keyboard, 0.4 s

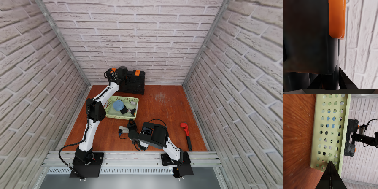R -90 740 317, -30 14 95, -10 -99 11, 0. L -173 540 707, -17 29 94, 4 -95 30, 29. Camera 800, 1 78 63, 100 -1 0

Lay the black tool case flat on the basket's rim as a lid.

L> a7 f2 s29 k7 j1 x2
